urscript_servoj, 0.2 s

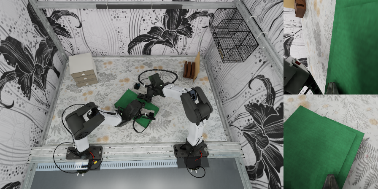R joints 29 110 66 -13 -36 -41, 338 -8 58, 10 72 -68, 99 -15 -2, 0. L joints -55 104 41 32 -13 71, 290 -39 54, 68 -54 -51, -48 20 -85, 0. Camera -151 1 936, 50 -3 -87, -3 -100 2
servoj([0.5001, 1.9284, 1.1536, -0.2311, -0.6321, -0.7071]) # right
rq_move(255) # right
servoj([-0.9593, 1.8115, 0.7125, 0.5601, -0.2352, 1.2469]) # left
rq_move(255) # left

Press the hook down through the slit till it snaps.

servoj([0.5097, 1.9310, 1.1331, -0.2284, -0.6110, -0.7095]) # right
servoj([-0.9527, 1.8207, 0.7184, 0.5420, -0.2269, 1.2476]) # left
